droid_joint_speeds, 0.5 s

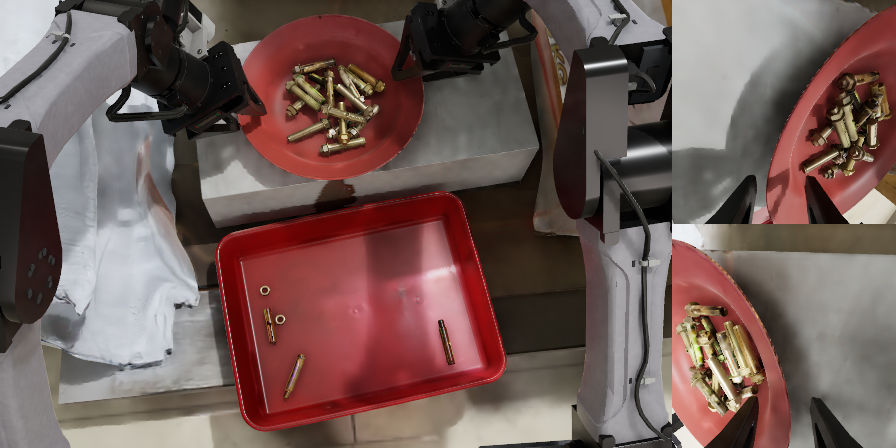R joints 5 137 115 -63 -30 -5, 469 -130 138, 1 51 -86, 18 -85 -50, 39. L joints -15 123 92 -45 27 -31, 423 72 145, 8 -48 -87, 20 -85 49, 36. Camera 1 -13 907, 34 -1 -94, -7 -100 -1

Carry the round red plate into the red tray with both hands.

[0.00, 0.00, -0.01, 0.01, 0.00, 0.00, 0.58, 0.00, 0.00, 0.00, 0.00, 0.00, 0.00, 0.61]
